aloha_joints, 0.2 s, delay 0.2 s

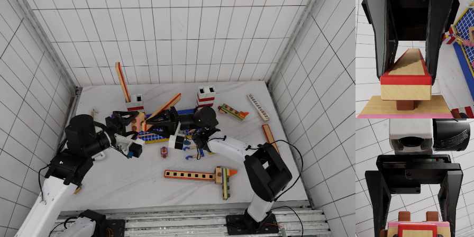R joints 36 102 66 63 -64 -48, 269 77 340, -21 96 20, 33 -12 93, 31. L joints -19 55 61 -24 27 89, 280 126 337, 64 -71 -30, -33 10 -94, 74. Camera -99 -2 933, 55 -2 -83, -4 -100 0
[-0.325, 0.969, 1.060, -0.426, 0.478, 1.554, 0.79, 0.630, 1.774, 1.146, 1.104, -1.109, -0.840, 0.33]

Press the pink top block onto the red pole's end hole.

[-0.327, 0.971, 1.066, -0.439, 0.469, 1.559, 0.36, 0.630, 1.775, 1.146, 1.104, -1.109, -0.840, 0.00]
